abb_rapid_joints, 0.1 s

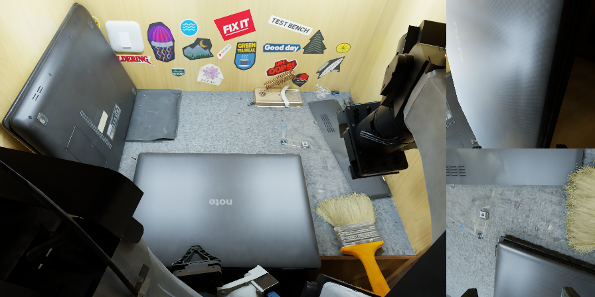R joints -21 65 55 -57 -8 63, 246 -222 148, 41 -1 -91, -90 -13 -41, 58. L joints -105 88 26 -59 -50 -36, 101 33 34, 82 12 -56, -55 -6 -83, 51. Camera -80 -2 550, 64 -1 -77, -1 -100 1
T_ROB_R: MoveAbsJ [-21.4,65.0,55.1,-56.9,-7.8,62.9], vmax, fine, tool0;
T_ROB_R: g_MoveTo 58.1;
T_ROB_L: MoveAbsJ [-105.2,87.5,26.3,-59.2,-49.7,-36.1], vmax, fine, tool0;
T_ROB_L: g_MoveTo 50.6;

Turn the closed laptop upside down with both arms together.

T_ROB_R: MoveAbsJ [-21.4,65.0,55.1,-56.9,-7.8,63.1], vmax, fine, tool0;
T_ROB_R: g_MoveTo 59.1;
T_ROB_L: g_MoveTo 51.6;
